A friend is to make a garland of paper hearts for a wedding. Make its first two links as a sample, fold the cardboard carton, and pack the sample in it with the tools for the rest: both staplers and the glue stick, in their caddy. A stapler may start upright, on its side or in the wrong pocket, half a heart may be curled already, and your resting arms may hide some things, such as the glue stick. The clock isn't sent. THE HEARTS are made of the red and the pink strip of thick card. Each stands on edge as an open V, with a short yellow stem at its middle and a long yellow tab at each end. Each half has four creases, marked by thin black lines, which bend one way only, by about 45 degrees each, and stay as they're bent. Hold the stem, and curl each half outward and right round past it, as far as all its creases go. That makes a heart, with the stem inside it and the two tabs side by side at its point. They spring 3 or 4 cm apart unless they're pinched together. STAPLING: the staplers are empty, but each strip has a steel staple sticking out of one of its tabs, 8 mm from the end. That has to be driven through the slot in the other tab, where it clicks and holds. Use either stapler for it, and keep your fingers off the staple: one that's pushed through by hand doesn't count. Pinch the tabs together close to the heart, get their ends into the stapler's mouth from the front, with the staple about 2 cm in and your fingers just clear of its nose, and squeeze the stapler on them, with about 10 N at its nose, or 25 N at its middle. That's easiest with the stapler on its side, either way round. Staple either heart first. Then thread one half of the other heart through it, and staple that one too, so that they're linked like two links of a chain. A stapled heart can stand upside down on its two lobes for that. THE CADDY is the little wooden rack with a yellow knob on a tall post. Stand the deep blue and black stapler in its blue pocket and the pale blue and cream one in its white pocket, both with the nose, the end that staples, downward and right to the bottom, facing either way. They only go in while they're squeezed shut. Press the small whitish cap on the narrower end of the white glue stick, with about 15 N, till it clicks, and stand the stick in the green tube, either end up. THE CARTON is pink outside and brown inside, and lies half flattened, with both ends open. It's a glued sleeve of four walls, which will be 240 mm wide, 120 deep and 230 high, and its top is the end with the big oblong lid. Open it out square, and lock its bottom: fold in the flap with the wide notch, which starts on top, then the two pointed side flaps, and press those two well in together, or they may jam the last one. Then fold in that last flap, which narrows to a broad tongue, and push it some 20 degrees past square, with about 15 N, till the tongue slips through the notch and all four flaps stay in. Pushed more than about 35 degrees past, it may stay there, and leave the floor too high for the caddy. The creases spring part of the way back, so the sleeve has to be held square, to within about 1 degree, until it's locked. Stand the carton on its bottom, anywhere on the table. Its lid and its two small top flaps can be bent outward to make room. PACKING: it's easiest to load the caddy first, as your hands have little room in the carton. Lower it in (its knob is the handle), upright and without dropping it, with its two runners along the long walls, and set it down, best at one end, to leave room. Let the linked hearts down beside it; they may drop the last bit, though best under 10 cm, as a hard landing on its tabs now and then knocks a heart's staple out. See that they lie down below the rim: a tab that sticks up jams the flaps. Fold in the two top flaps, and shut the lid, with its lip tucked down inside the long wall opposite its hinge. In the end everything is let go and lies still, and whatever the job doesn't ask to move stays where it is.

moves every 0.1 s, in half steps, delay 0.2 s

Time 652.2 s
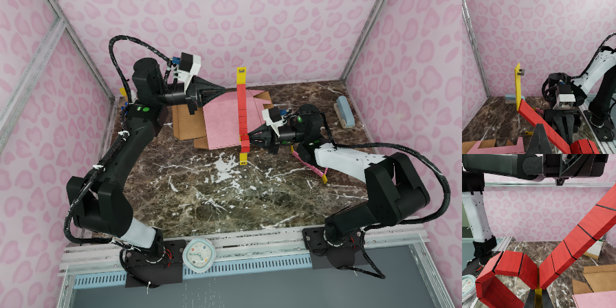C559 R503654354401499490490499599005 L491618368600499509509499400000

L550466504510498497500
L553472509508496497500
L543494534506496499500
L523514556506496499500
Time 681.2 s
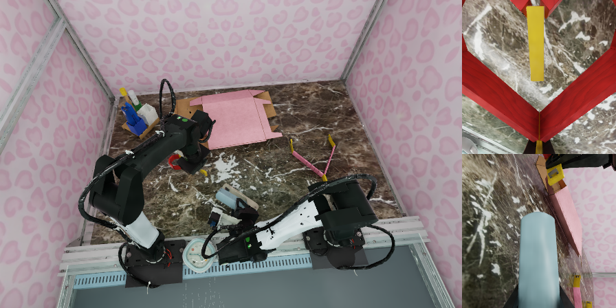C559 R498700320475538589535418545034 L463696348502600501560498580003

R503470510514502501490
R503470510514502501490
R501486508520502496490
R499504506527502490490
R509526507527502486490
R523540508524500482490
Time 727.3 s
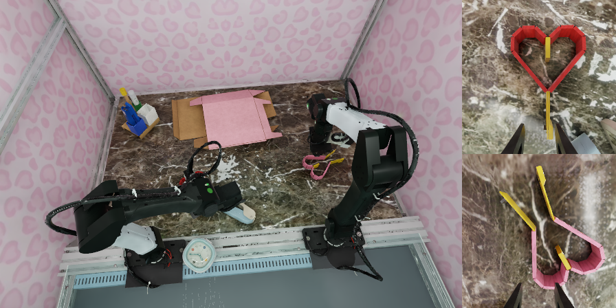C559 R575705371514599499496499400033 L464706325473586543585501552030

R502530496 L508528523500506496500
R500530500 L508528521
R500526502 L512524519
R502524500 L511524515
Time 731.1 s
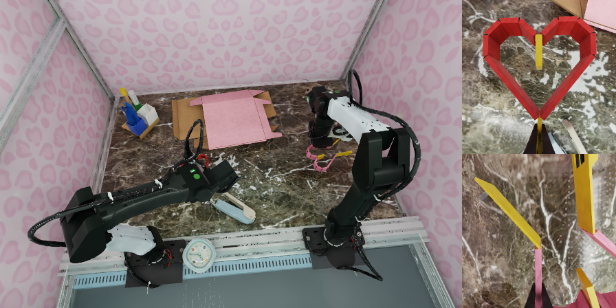C559 R573696373513599503503502400004 L469692334486585550590490542003

R421480507522410544497 L521446490493598513498
R416478517530404547497 L527448492497604512498
R413466529540404548497 L533442495505606510498
R410456538548402548497 L538438499511608509498
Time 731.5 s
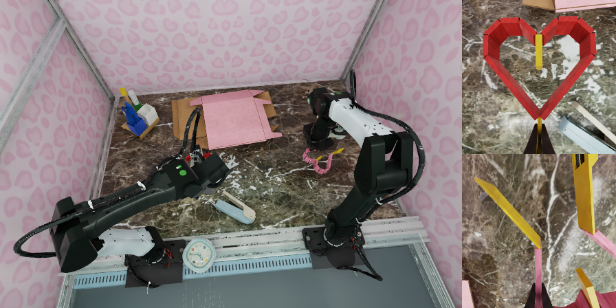C559 R567696369498600501536502407004 L468686333495588547600502505003

R413450537554402547497 L544430502519608508498
R413446535558402545497 L544424504528606504498
R415442533564404544497 L546418504534606505498
R415436531568406544497 L544412504540604503498
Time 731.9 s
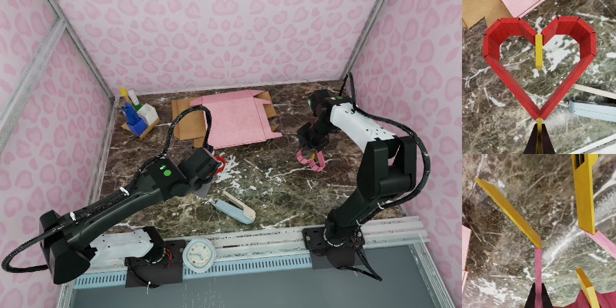C559 R558695369478597506569520431004 L469681332510588546590512458003

R417430529575406543497 L544408504546602506498
R417426527579408543497 L544406504550600504498
R420420525583410541497 L542400504556598505498
R420416523585410541497 L540396501560596505498
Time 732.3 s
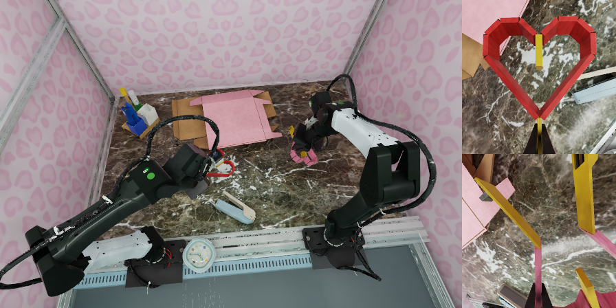C559 R550693369459591511585542469004 L471674332525584548560526424003

R424410520589412540497 L540392499566594506498
R426408516593414540497 L540390497570592506498
R429404508595416540497 L537388495574590508498
R431400506599418543497 L535384493578588509498
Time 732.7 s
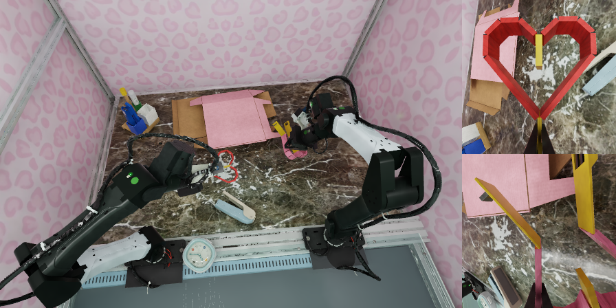C559 R542690369443581514582556515004 L472666332538577551520547414003

R434398502601420543497 L533380491582584509498
R438396497603422541497 L531380487586582509498
R441394491605424541497 L529398486574570506498
R445390487607426543497 L527414486564558504498
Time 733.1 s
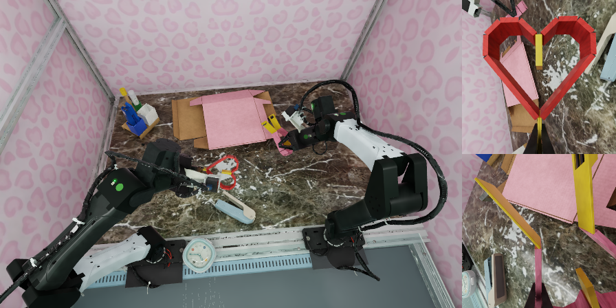C559 R536685367428568515562553558004 L473658331550567554482569430003

R449390482609428543497 L531440495540540499498
R454392478611430544497 L534460501524528496498
R458392470613432544497 L532466505515518491498
R461390465612434546497 L530462503513514487498
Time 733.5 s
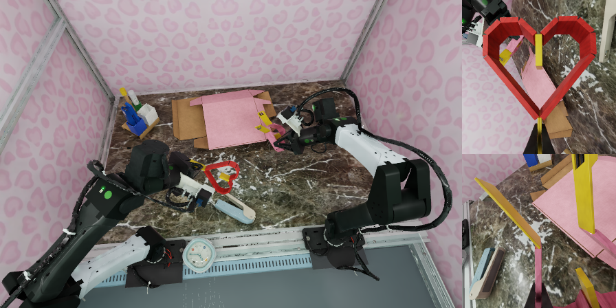C559 R531678365416553513534532588004 L474653329557561555461579454003

R465392461612438546497 L526454498514512483498
R468394457612440548497 L524450496514510481498
R459410460601448545497 L522450496514510479498
R451422468589454540497 L522450496514510479498
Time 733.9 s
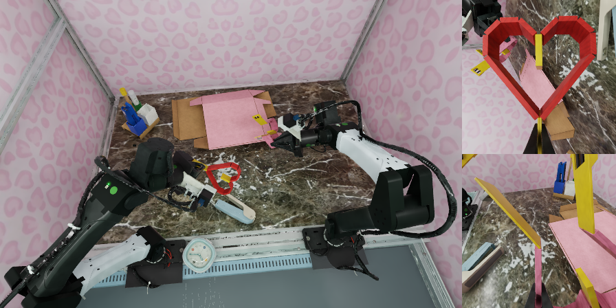C559 R527672361408537508507496600004 L475655330556563554456578455003

R433446480569464534497 L522450498514510479498
R420462493554472531497 L522454496512510481498
R414470499540480526497 L522454496512510481498
R413470505530488521497 L522454496512508481498
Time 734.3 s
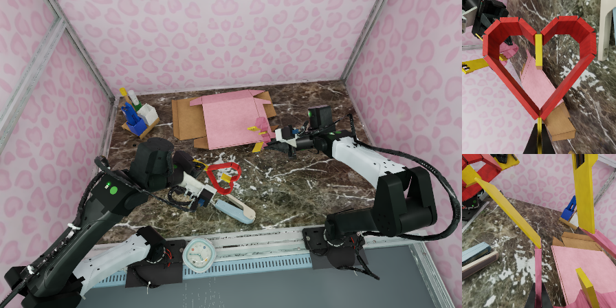C559 R519670356403526500491467594004 L475654330557562554456578455003

R423454503528496521497 L520454496512508481498
R434444500526498520497 L520454496512508481498
R459426490528500521497 L520454498512508481498
R479408484530500523497 L520454496512508481498
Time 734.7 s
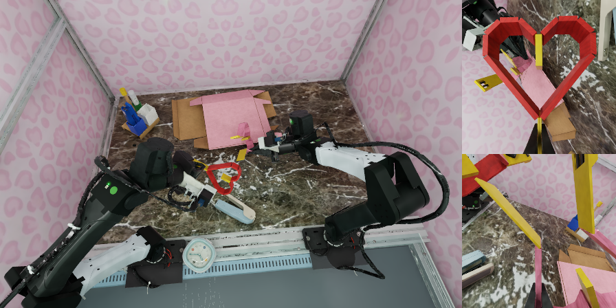C559 R506674354403523494486463592004 L475654330557562553456578456003

R491426491524498520497 L520454496512508481498
R492446499519496518497 L520454496512508481498
R492458503517496515497 L520454496512508481498
R492460501515494513497 L520454496512508481498
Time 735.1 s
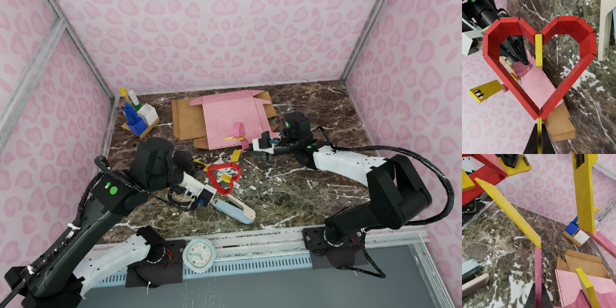C559 R502671352402522497488460591004 L475654330557562553456578456003

R494454497517494514497 L518458498510508483498
R494450497519492516497 L514466499507506487498
R494450497519492516497 L510474499507502491498
R494450497519492516497 L506480501505502492498
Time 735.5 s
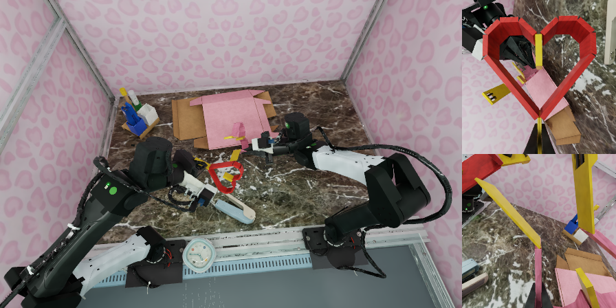C559 R502673353403523498489461591004 L477652330561559553458581458003

R494450497519492516497 L504482500505500494498
R494450497519492516497 L502484500
R494452495519492516497 L502486500
R494456495517494514497 L500486500
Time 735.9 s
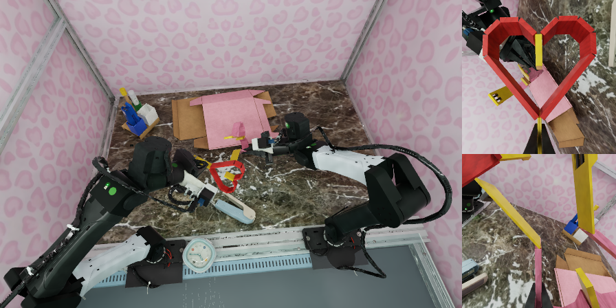C559 R502672353403522498489460591004 L477651330563557553459582460003

R496462498513496511497 L502486500
R496466498511496509497 L502486500
R498468496509496509497 L500486502
R498470496509496507497 L500486500
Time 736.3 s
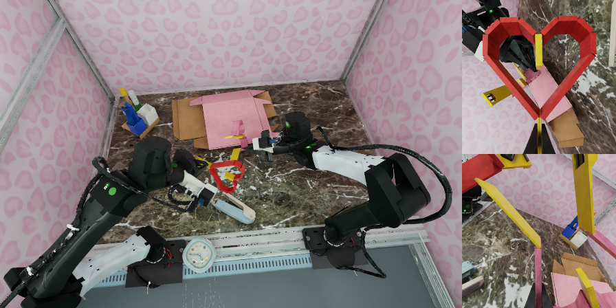C559 R502670353402519497489457589004 L477651330563557553459582460003

R498470496509496507497 L502486500
R498470498509496507497 L502486500
R498470498509496507497 L502486502
R498470498509496507497 L500486502
R498470498509498507497 L502486500
R498472498509498507497 L502486500
R498472498509498507497 L502486500
R498476500507498507497 L500486502
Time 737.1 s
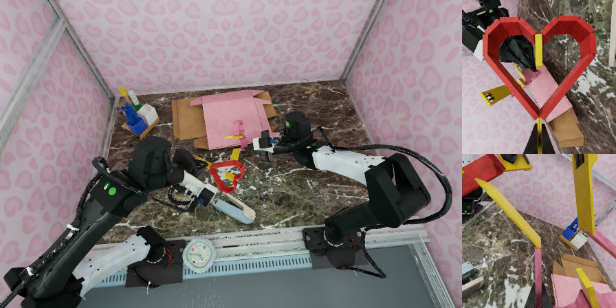C559 R502670353402519497489456589004 L477651330563557553460582460003

R498478500508498505497 L500486502
R498478500508498505497 L502486500
R498478500508498505497 L502486498
R498478500508498505497 L502486500
R498478500508498505497 L500486502
R498478500508498505497 L500486500
R498480500506498505497 L502486500
R498486500506498505497 L502486500
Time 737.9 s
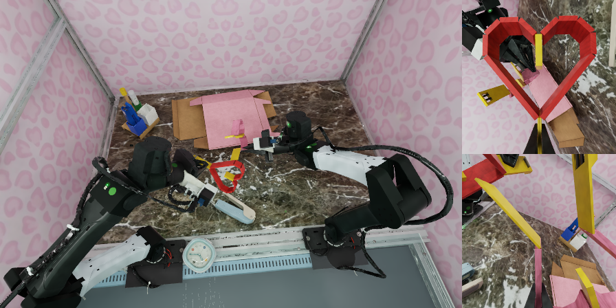C559 R502669353402518497489455589004 L477651330563557553460582460003

R498494500 L500486502
L502486500
L502486500
L502486500
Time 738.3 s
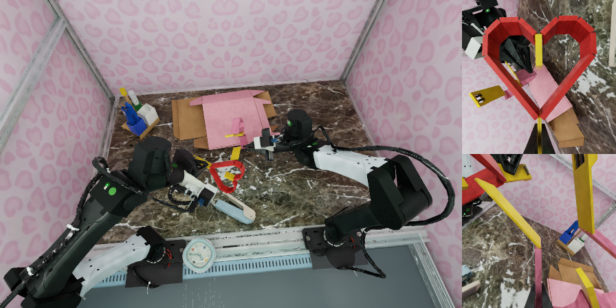C559 R501667353401516496489453588004 L477651330563557553460582460003

L500486500
L500486500
L502486500
L502486500
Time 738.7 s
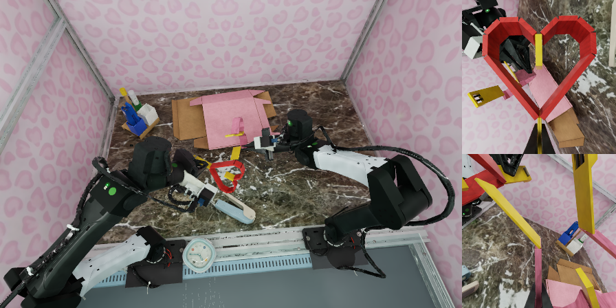C559 R501666353401516496489452587004 L477651330563557553460582460003

L500486502
R500504500 L500486502
R500504500 L502486500
R501498492500502502497 L502486500
R502490482502502504497 L502486500
R502492478501502506497 L502486500
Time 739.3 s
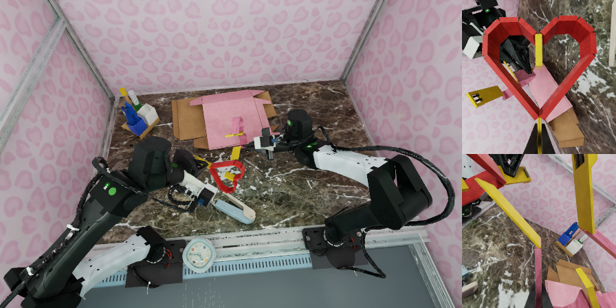C559 R501666353401515496489452587004 L477651330563557553460582460003

R504500478500504504497 L502486500
R501506484498506502497 L500486502
R499510486496508502497 L500486502
R497504484498506502497 L500486502
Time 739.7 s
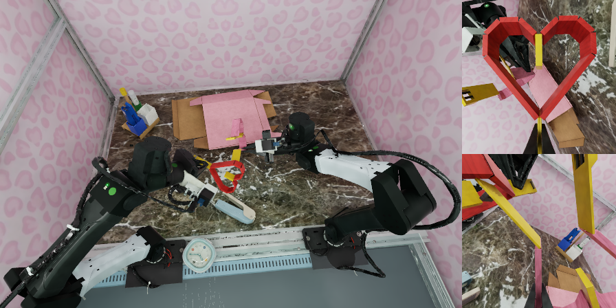C559 R501664349401512495489450586004 L477651330563557553460582460003

R499498486498506500497 L502486500
R499494486498508500497 L502486500
R499496484498508500497 L500486502
R500500480494508497497 L500488502
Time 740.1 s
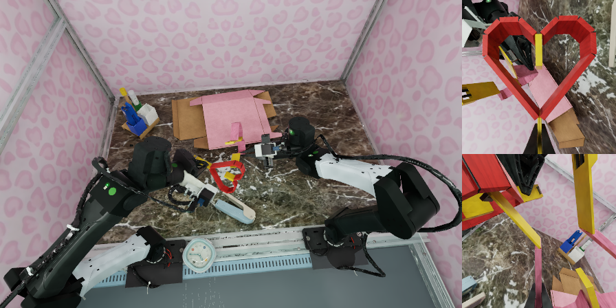C559 R500663345401511494490450586004 L478651330563557553460582460003

R500502482494508497497 L500488502
R500502480494508495497 L500488500
R500502478492508495497 L500490500
R500502478492508495497 L498490500
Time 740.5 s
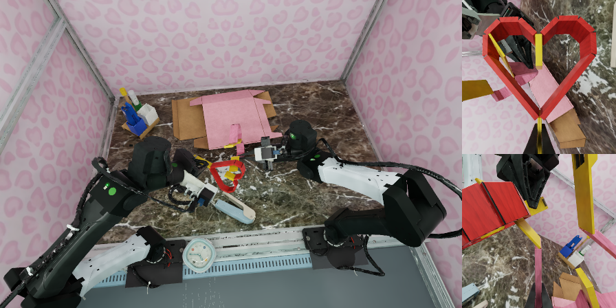C559 R499661341401509494490448585004 L478650330563556553460583460003

R498504478492510495497 L498492500
R495486484500508498497 L498492500
R493466491508508501497 L498494500
R492464497514506499497 L496494500
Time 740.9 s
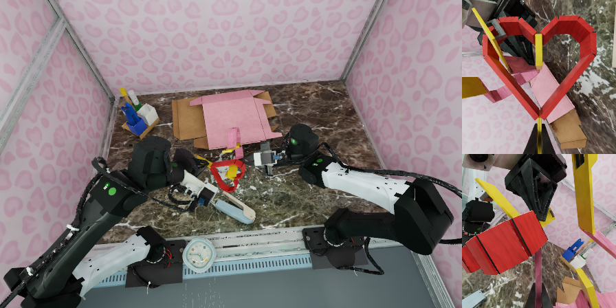C559 R498658335401509494490448585004 L478650330564556553460583461003

R492462499522504500497 L496494500
R488470503528502496497 L496494500
R483478509533500495497 L496498498
R485482511529500494497 L496498498
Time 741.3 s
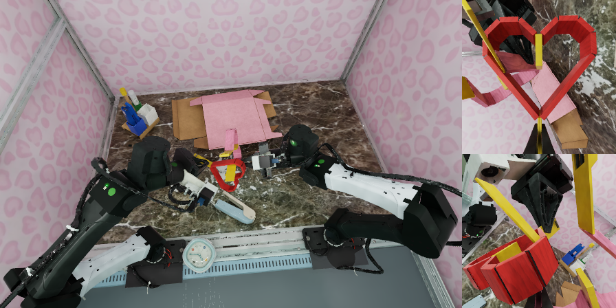C559 R497654332401510493488444582004 L478649330564555554461584461003

R487490513525500494497 L496498498
R495504514517504493497 L496498498
R497512512509504493497 L496498498
R499520510503506492497 L496498498
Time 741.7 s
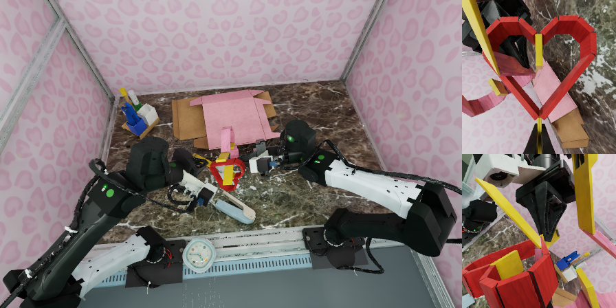C559 R495651331401513491485435574004 L478649330564554555462584462003

R499522510501506494497 L496498498
R501526508499506494497 L496498498
R501528508499506494497 L496496500
R501528508499506494497 L498496500
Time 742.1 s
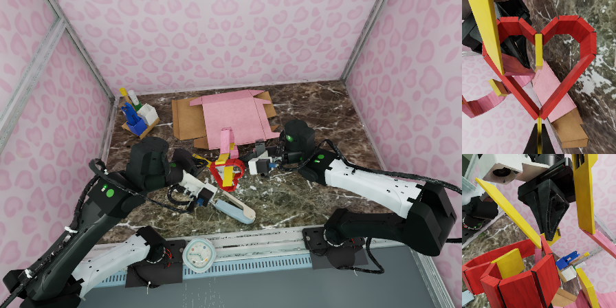C559 R495652331401514491484434573004 L478649330564554554462584462003

R501524508499506494497 L498496500
R501522510501506494497 L498494500
R499520510501506494497 L498494500
R499520508501504494497 L498494500
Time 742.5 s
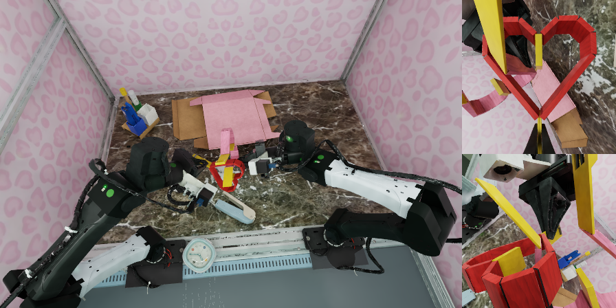C559 R495653331401515491483434573004 L478649330564554554461584461003

R501520508499504494497 L498494500
R501520508499504494497 L498494500
R501520508499506494497 L498496500
R499520508499506494497
